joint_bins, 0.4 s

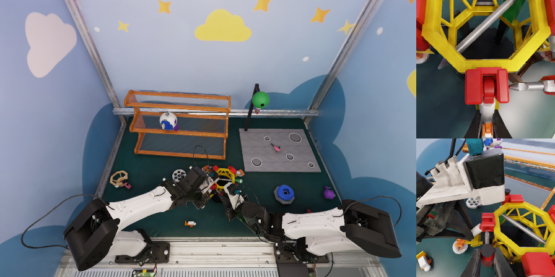R joints 72 73 21 33 30 12, 184 -2 137, 73 61 -32, 64 -77 -1, 14. L joints -47 74 39 -20 4 2, 206 65 91, 34 -46 -82, -78 -63 3, 13. Camera -138 74 882, 64 -2 -77, 0 -100 2

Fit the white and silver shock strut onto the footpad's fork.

126 132 131 130 126 127 0 128 128 128 128 128 128 1
